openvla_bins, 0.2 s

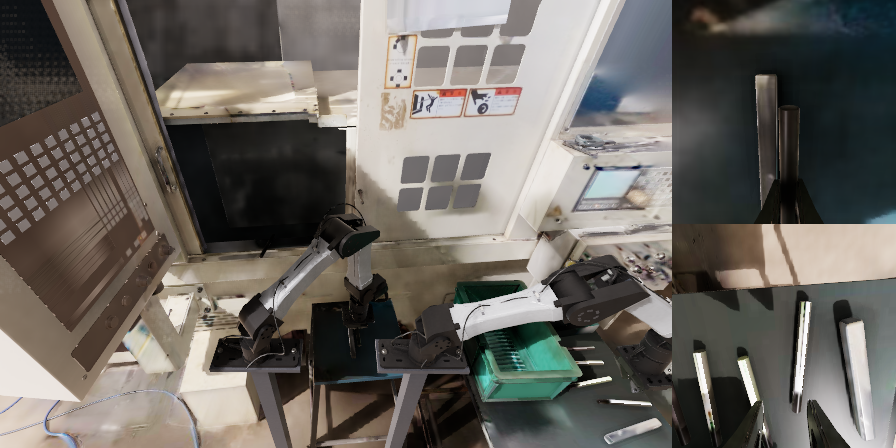R 740 398 804, 17 79 59, 0 60 -80, 32. L 72 354 1117, -1 68 73, 100 -6 7, 12. Camera 890, 0 -78 -62

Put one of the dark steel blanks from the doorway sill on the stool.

128 128 128 128 128 128 89 128 128 128 128 128 128 0
